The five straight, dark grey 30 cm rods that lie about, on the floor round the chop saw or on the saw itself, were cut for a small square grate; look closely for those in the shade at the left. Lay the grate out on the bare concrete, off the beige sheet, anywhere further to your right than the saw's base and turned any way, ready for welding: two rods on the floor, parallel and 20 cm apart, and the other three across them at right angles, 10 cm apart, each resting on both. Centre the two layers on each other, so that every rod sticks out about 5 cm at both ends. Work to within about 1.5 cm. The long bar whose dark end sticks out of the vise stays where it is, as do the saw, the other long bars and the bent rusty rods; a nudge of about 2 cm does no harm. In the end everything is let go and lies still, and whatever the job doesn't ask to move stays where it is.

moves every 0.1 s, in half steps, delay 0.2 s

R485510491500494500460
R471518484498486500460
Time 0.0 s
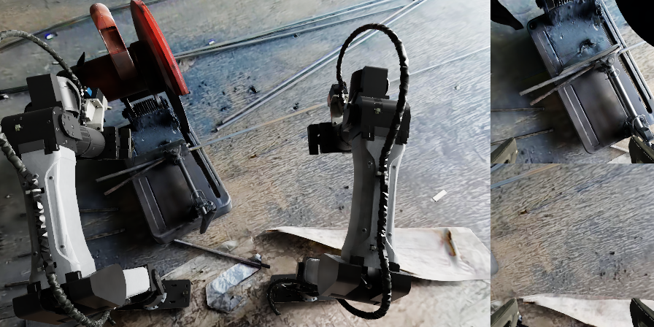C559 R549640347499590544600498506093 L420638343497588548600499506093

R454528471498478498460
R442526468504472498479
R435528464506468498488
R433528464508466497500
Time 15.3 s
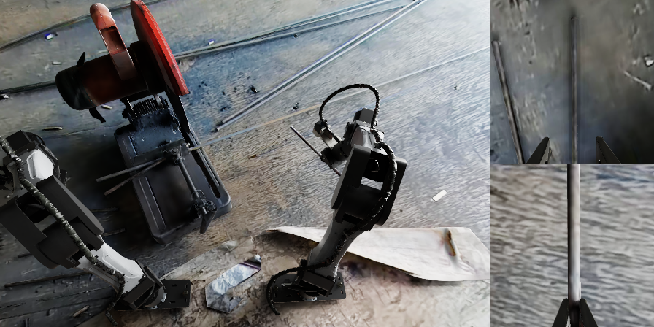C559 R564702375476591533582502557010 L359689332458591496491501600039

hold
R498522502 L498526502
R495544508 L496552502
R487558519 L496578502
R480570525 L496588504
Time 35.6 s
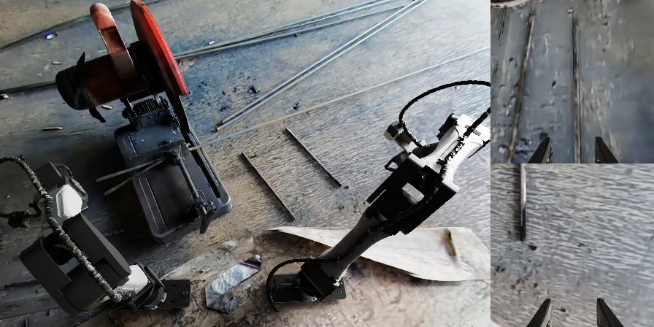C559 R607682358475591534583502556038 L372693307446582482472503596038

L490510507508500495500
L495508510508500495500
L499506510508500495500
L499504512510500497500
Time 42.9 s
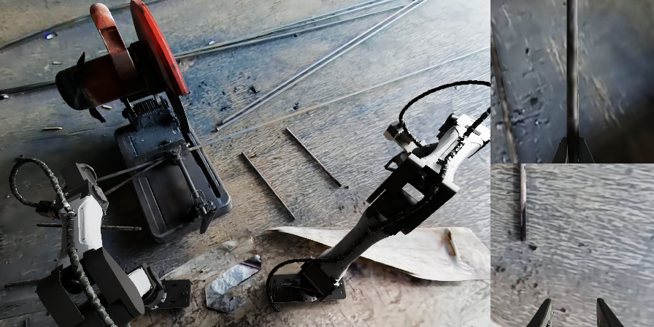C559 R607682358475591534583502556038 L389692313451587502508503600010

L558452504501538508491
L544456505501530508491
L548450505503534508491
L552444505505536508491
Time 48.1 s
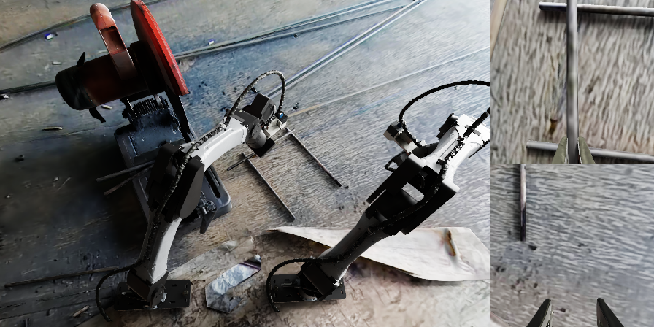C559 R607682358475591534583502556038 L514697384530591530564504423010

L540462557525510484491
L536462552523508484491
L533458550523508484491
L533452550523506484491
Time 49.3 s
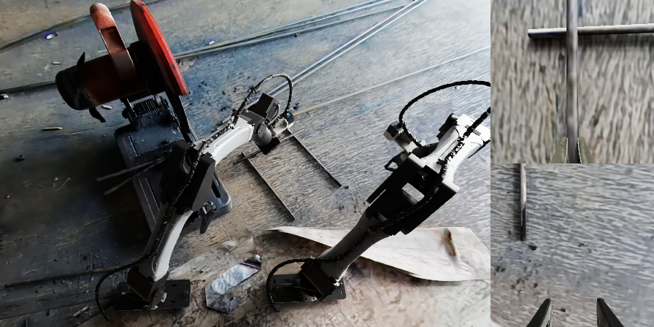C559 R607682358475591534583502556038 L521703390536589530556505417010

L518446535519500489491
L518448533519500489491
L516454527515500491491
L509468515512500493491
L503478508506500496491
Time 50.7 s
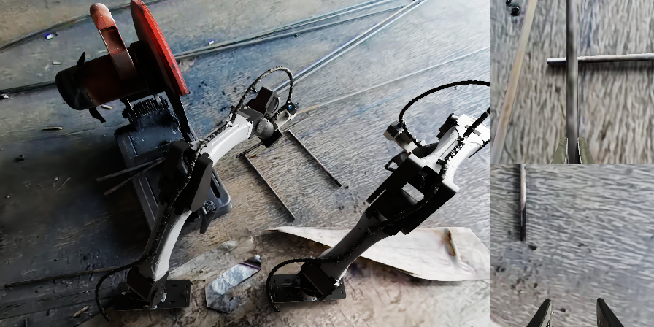C559 R607682358475591534583502556038 L524696395541583537557509418010

L498512496
L498512496
L498510496
L498508496
L500508498
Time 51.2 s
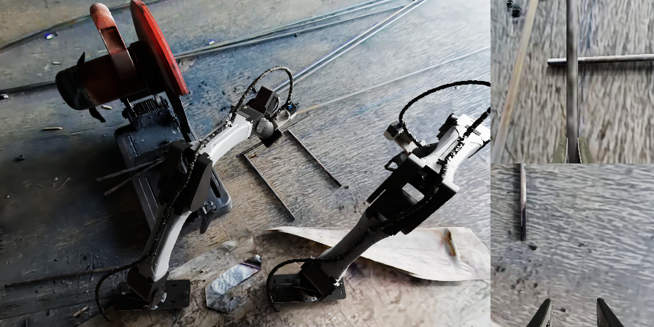C559 R607682358475591534583502556038 L524696395541583537557509418010

L500506498
L500504498
L500504498
L500530498
L500548498
L500550500
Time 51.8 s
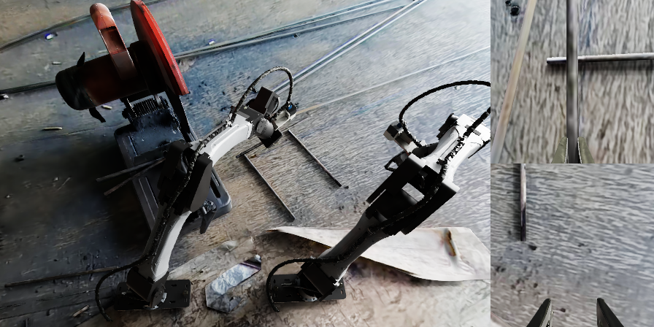C559 R607682358475591534583502556038 L523696395541583537557508418010

L504544506
L511536511
L511542511
L509542507
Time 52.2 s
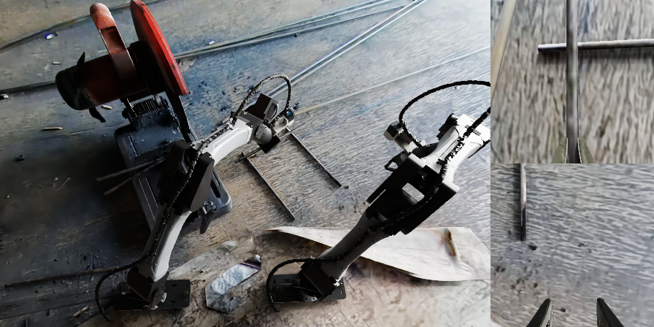C559 R607682358475591534583502556038 L522702393540584536557508418010

L507544508
L506546506
L506550504
L506556504
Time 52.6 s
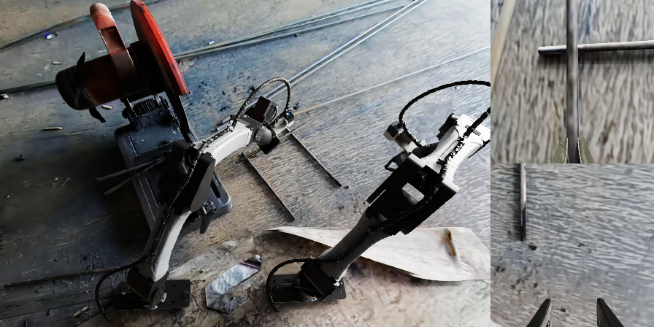C559 R607682358475591534583502556038 L523704394541583537557509418010

L506558502
L504556502
L504550500
L504542502
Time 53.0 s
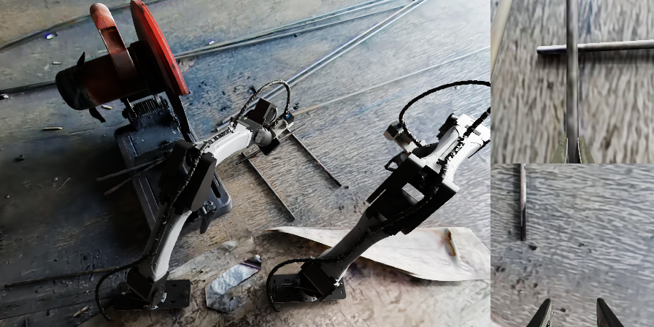C559 R607682358475591534583502556038 L523706394542583538557509418010

L506538502
L504538502
L504538500
L504534498
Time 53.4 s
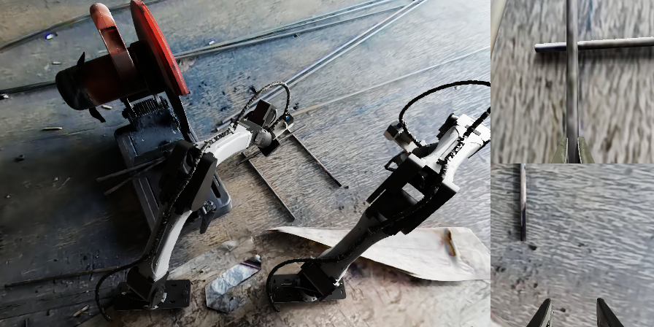C559 R607682358475591534583502556038 L523707394542583538557509418010

L502522498
L502506500
hold
hold
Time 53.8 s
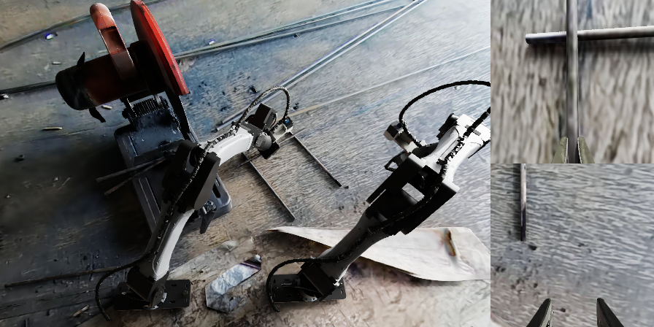C559 R607682358475591534583502556039 L523712394541584537557508418010

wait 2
L500498500500498502514
L498498500500498502514
L498486500500498502512
L494476500
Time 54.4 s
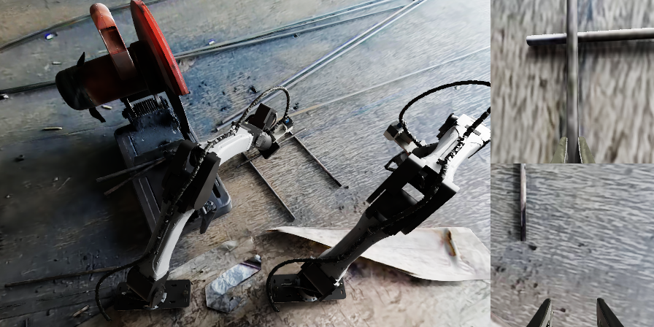C559 R607682358475591534583502556039 L523712395541583537557508418016

L489456491
L483436483
L470422466500496506500
L457410453503494508500
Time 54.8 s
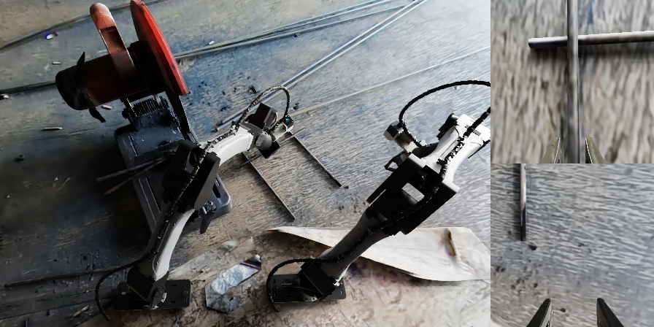C559 R607682358475591534583502556039 L523711395541583537557508418022

L444416438505492510500
L439432432503492512500
L441448430503492512500
L443454432503494512500
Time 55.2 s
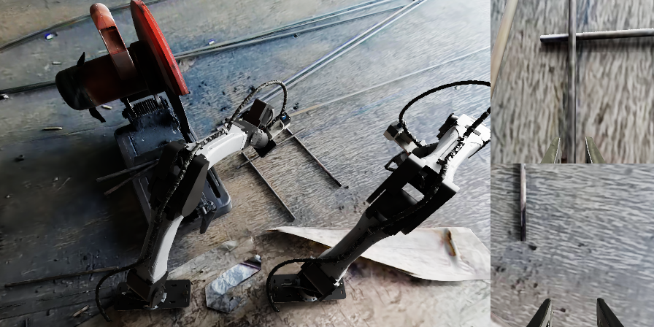C559 R607682358475591534583502556039 L518700389539583539558511419022

L441456432505494512500
L442452438507494512500
L440448438507494510500
L438448440507494510500
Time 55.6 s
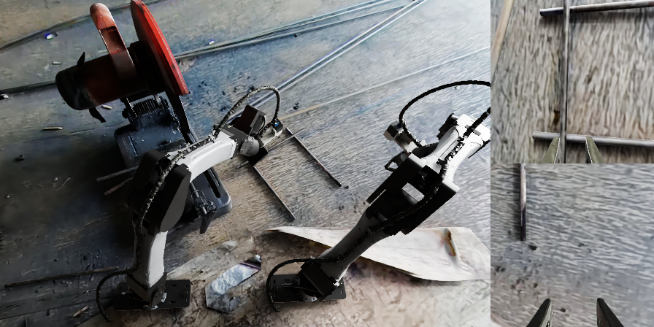C559 R607682358475591534583502556039 L509695378534585541559514421022

L438454438507494512500
L434458436505496512500
L430462435503496514500
L428464435503498514500
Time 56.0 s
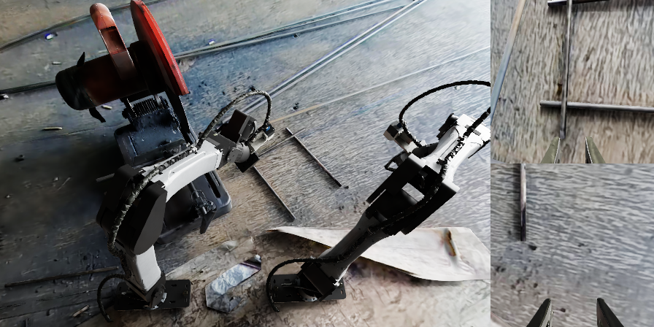C559 R607682358475591534583502556039 L501687369532583545561519423022

L422464437503498514500
L418468437501500514500
L416472439501500514500
L408478444499498514500
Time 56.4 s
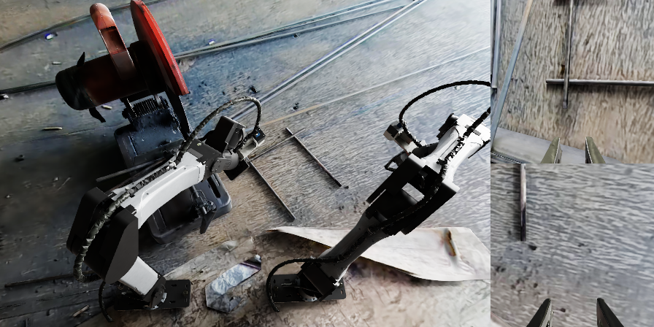C559 R607682358475591534583502556039 L494680361530582548560523424022

L404482444499500514500
L406486446497500512500
L404490448497502512500
L406494448495506512500
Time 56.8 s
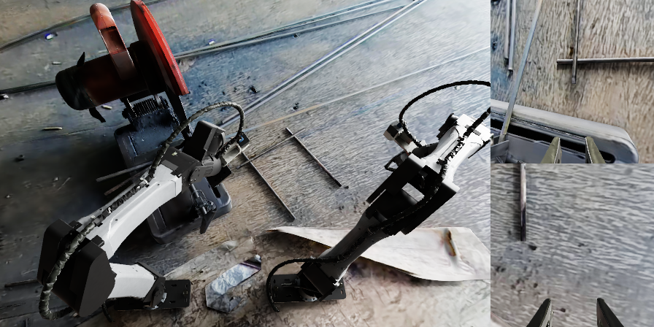C559 R607682358475591534583502556039 L482674354528581552561527425022

L410498448493508511500
L412502450493510511500
L412506450493512509500
L417508451491512509500
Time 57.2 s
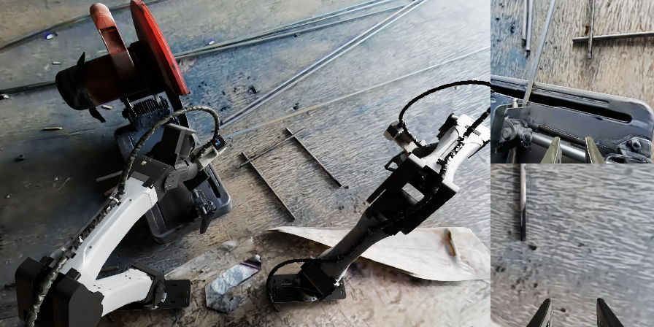C559 R607682358475591534583502556039 L467670350524580555561532427022

L419512455491512509500
L421514459492514507500
L425516461492514507500
L426518465494514506500
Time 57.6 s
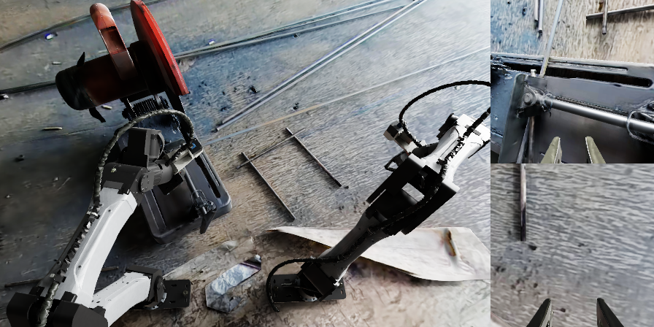C559 R607682358475591534583502556039 L451669347521580556560534428022

L430518469494514504500
L434518472496514504500
L434520476496514504500
L439524480496514502500
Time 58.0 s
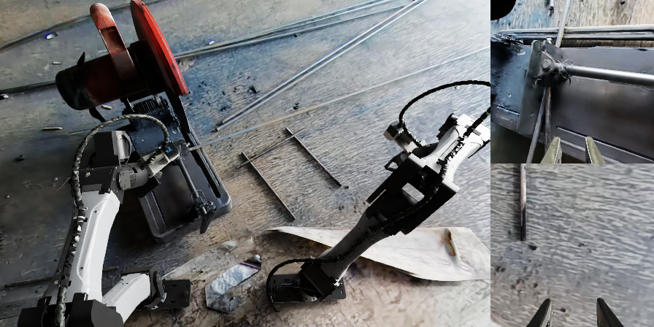C559 R607682358475591534583502556039 L436669346517581557559538429022

L443526484496514502500
L467520484496514500500
L477512487498514498500
L481508489500512498500
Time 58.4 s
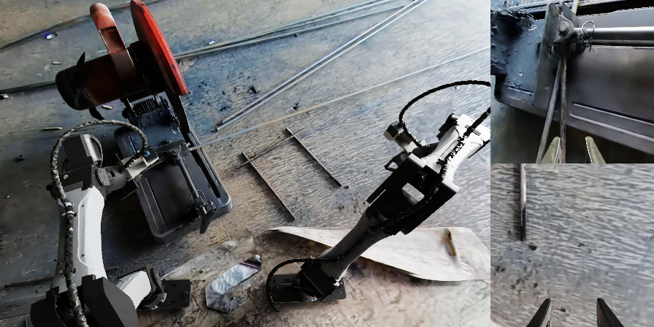C559 R607682358475591534583502556039 L422672345513581557558541429022

L475506492500508498500
L480502493500508498500
L486498495500508496500
L490494497502506496500
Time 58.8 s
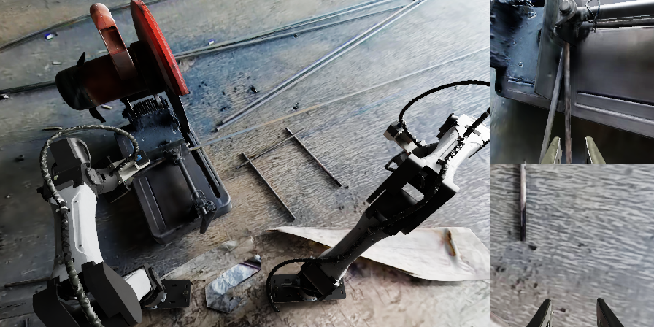C559 R607682358475591534583502556039 L417674345513581557555542428022

L492492497502506496500
L494492496502504496500
L492492499
L492492499
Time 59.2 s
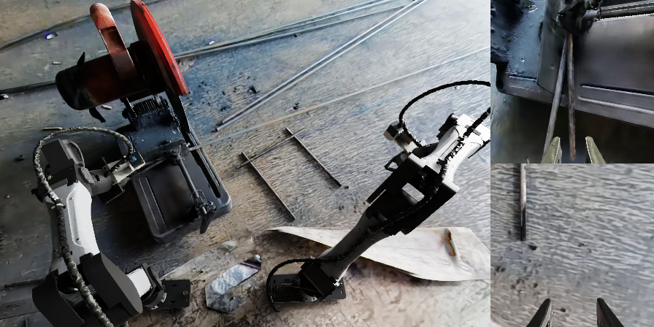C559 R607682358475591534583502556039 L413674345514581557554542427022

L498492498
L504492496502504496500
L508492495502504496500
L510492495500504496500
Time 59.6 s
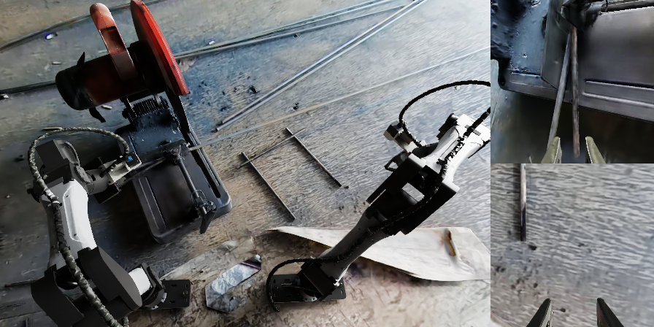C559 R607682358475591534583502556039 L411675345513581557554543428022

L510492493500504494500
L510492493500502494500
L508494493500502494500
L508496493
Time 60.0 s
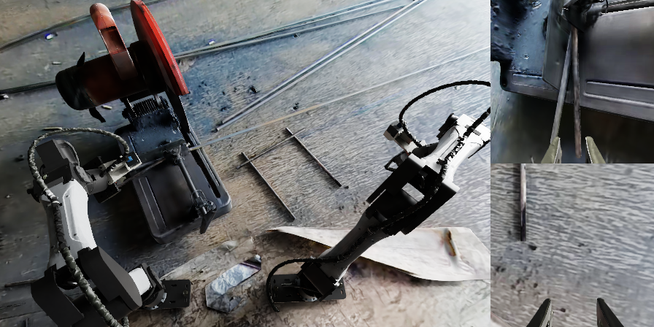C559 R607682358475591534583502556039 L411674345514580558553544427022

L506498494
L504498496
hold
hold
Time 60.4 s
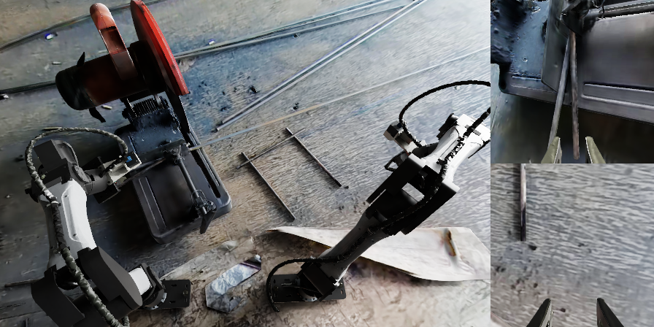C559 R607682358475591534583502556039 L412674345516580558554542427022

hold
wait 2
L490516505502500498500
L482532507504500496500
L477552514506500494500
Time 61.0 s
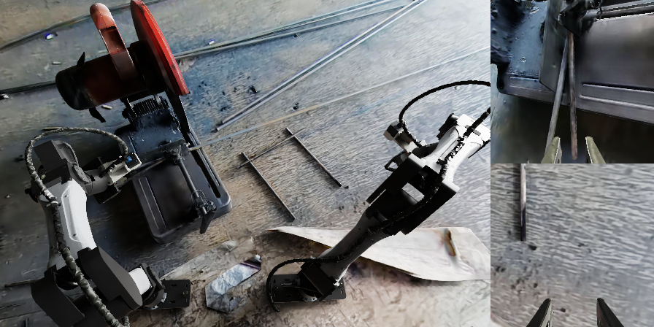C559 R607682358475591534583502556039 L412674344516580557554542427022

L479572517503502492500
L483578519501504492500
L486570525504504496500
L488560525
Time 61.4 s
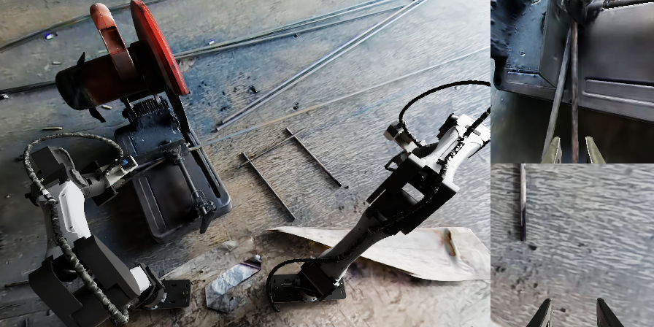C559 R607682358475591534583502556039 L408680345518579559556541428022

L491554523
L493546518
L497542516
L499546514
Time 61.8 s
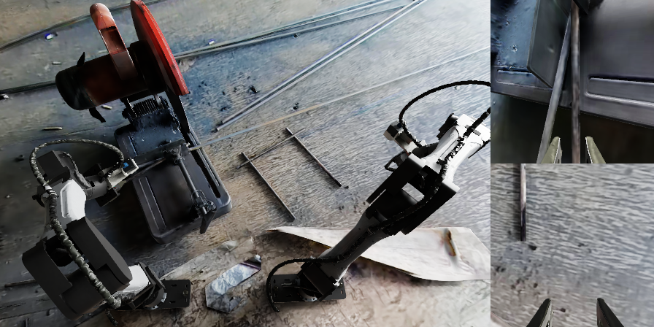C559 R607682358475591534583502556039 L406687349519578560556542428022

L501550514
L503552512
L505546510
L505540508
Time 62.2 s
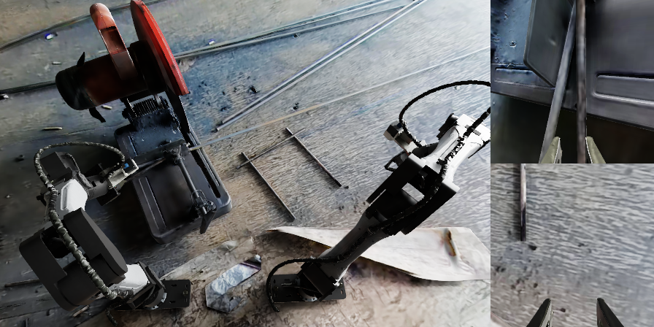C559 R607682358475591534583502556039 L404691351519577561555543429022

L507538508
L506540506
L508542505496500494500
L510540503496500494500
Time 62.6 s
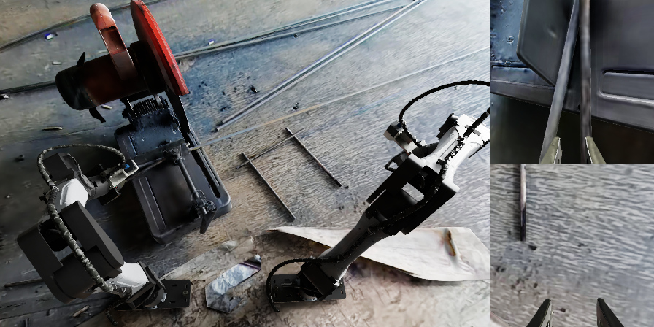C559 R607682358475591534583502556039 L403694353518577562555544429022

L510536501
L510536501
L510536501
L510536501
L510536501
L510536501
L510536501
L510536501
L510536501
L510536501
L510536501
L510536501
L510536501
L514516495496500496505
L515498489496500496505
L517498487
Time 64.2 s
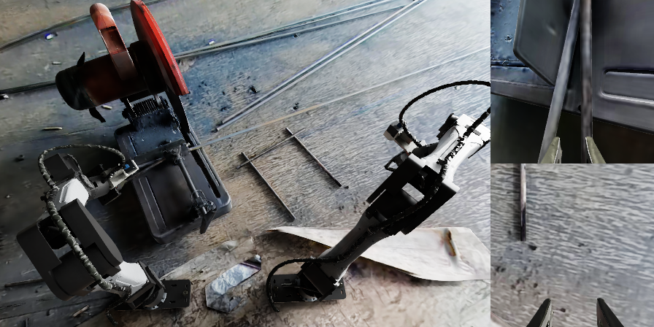C559 R607682358475591534583502556039 L403695353518577562555544429023

L517498485
L515502489
L513510489
L513514491496500496500
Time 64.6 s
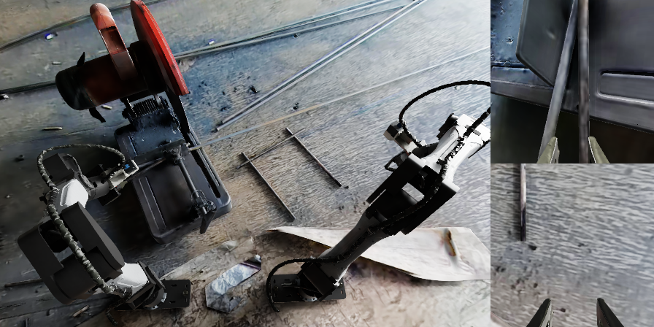C559 R607682358475591534583502556039 L403693352518577562555544429027

L513514491496500496500
L515514491496500496500
L515514491496500496500
L511514491
L510508495
L504504500
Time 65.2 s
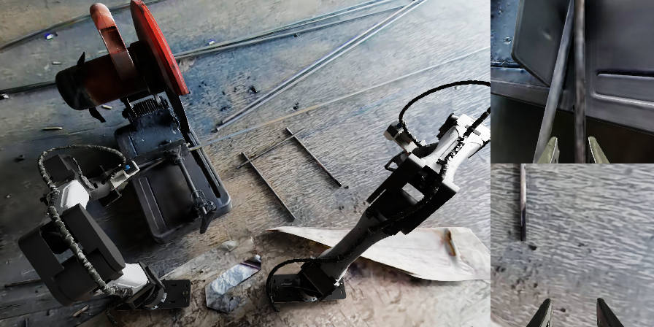C559 R607682358475591534583502556039 L404694351519577561556543429027

hold
hold
hold
L500504500
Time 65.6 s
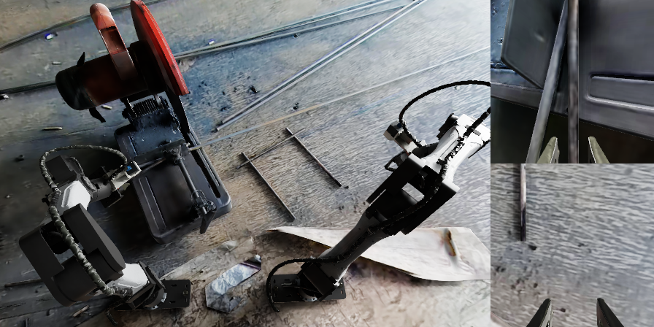C559 R607682358475591534583502556039 L405694351520577560556541429027

L500508502
L498510504
L494510506
L492512507
L494516506
L494518506
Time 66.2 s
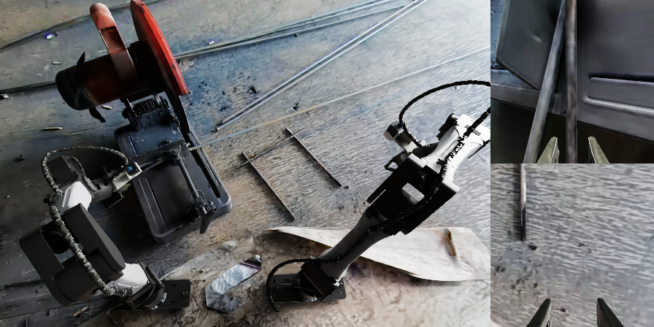C559 R607682358475591534583502556039 L406695351520577561556542429027

L494520506
L495522508
L495524508
L493524509
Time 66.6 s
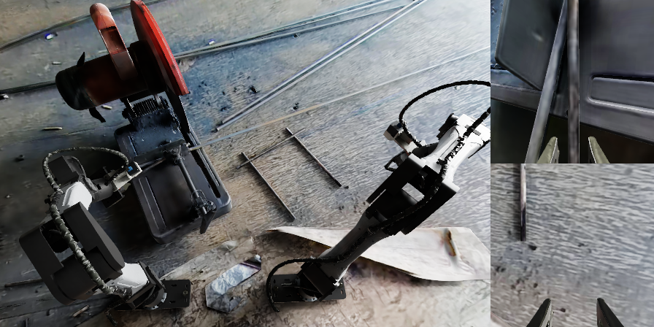C559 R607682358475591534583502556039 L405696352519577561556543429027

L493522509
L492518507
L494514504
L494512502
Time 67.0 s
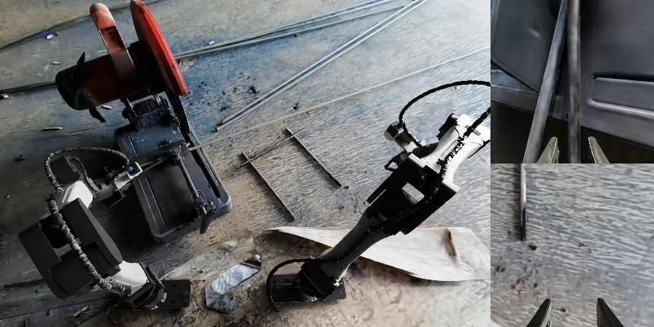C559 R607682358475591534583502556039 L405697353520577561556542429027

L496512502
L496512502
L496512500
L496508500
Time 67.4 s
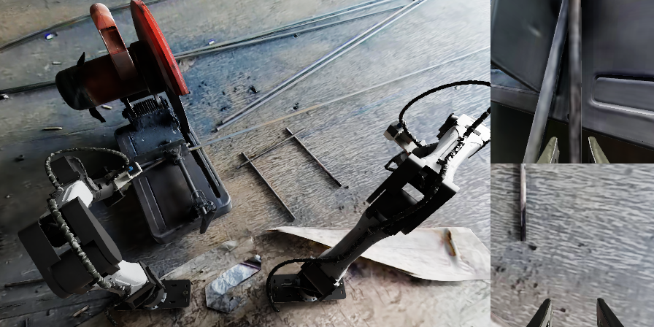C559 R607682358475591534583502556039 L405698353520577561556542429027

L496502500
hold
hold
L498500500500500502474
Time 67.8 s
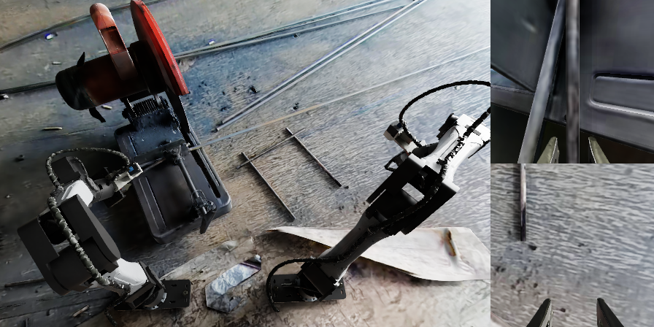C559 R607682358475591534583502556039 L405699353520577560556541429027

L498500500500500500474
L498500500500500500490
L498498500500500500491
L498498500500500500491
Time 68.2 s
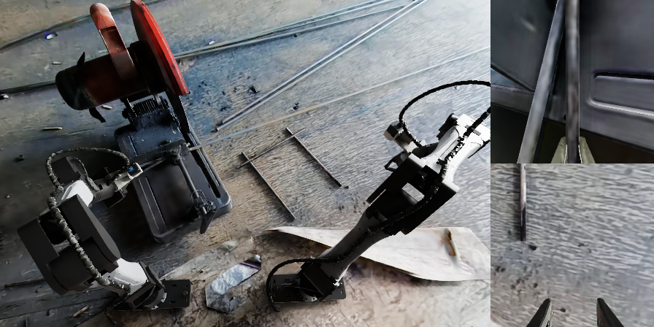C559 R607682358475591534583502556039 L405699353520577560556541428011

L498498500500500500491
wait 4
L498492500
L496486498
L492474497
L490464495
L485450491504500498491
L485440489506500496491
L483426485508500493491
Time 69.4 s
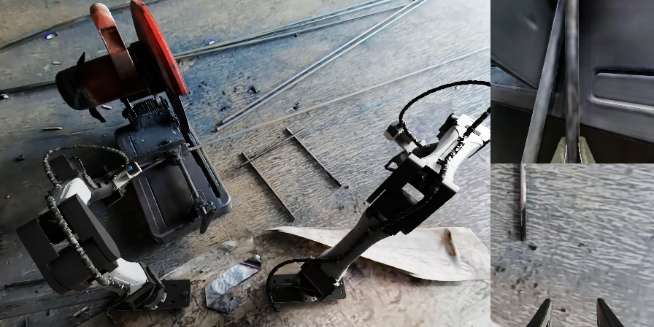C559 R607682358475591534583502556039 L404698353520579558555540427011

L481416483509498491491
L481408481511496491490
L481402479511494489490
L482402477511490487490
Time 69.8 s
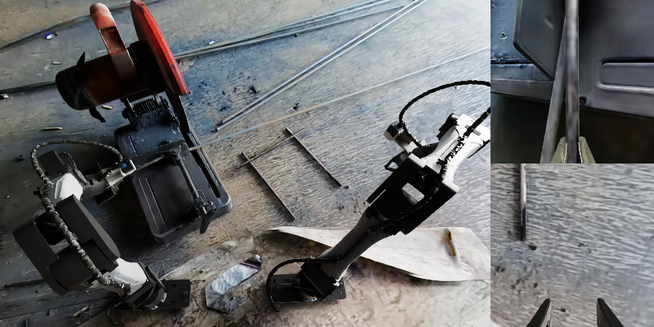C559 R607682358475591534583502556039 L401693352520579557552541425011

L500500500500500500490
L500500500
L502508498
L502508498
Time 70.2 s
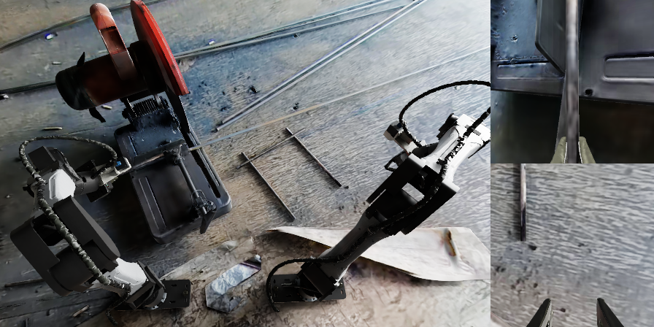C559 R607682358475591534583502556039 L400689352521580557549542424011

L502506498
L504502502
L506500502
L504498504
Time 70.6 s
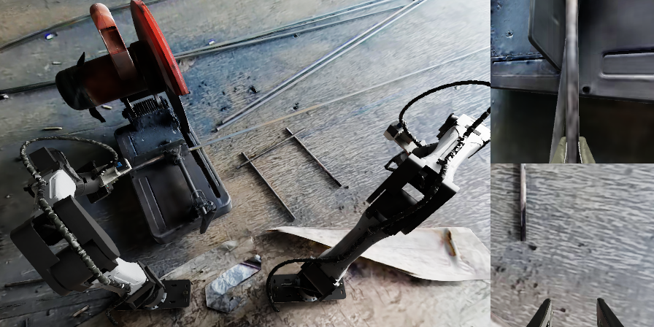C559 R607682358475591534583502556039 L399690351520581556549541423011

L504494504
L502492506
L502492506
L496492502
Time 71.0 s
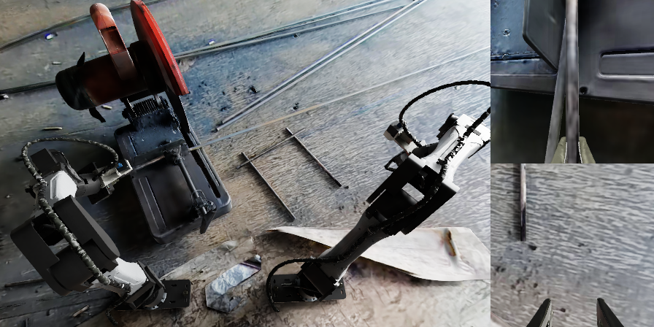C559 R607682358475591534583502556039 L399691351520581556550540423011

L490494497
L481494491502500498491
L471496486
L464496478496500494491
L458494477492502495491
L454490477487504491491
L454490473483502489491
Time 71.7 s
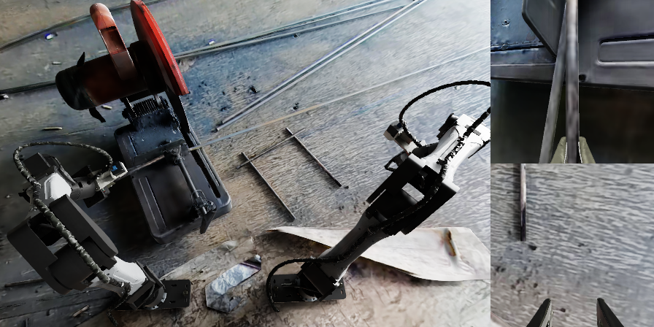C559 R607682358475591534583502556039 L396692348521581555552538424011

L456492469479502485491
L460494467477500485491
L470496470481500487491
L476496470481500489491
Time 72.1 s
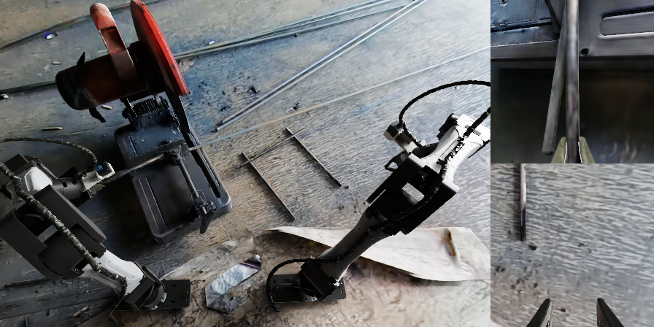C559 R607682358475591534583502556039 L389691346526583549553530421011

L478496469481498491491
L478496471481498491491
L480498473482498493491
L480498473482498493491
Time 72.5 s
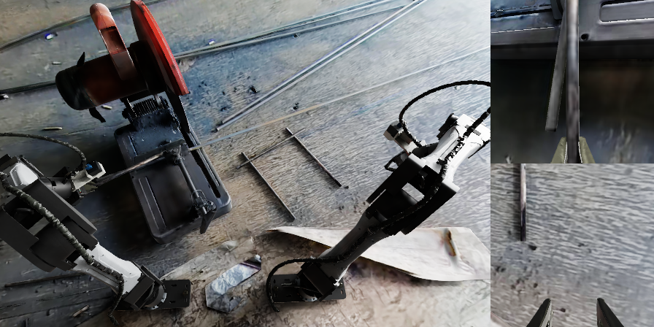C559 R607682358475591534583502556039 L385691344530584544554523419011

L480498473481498491491
L480498471481498491491
L484500471484498493491
L488500475486498495491
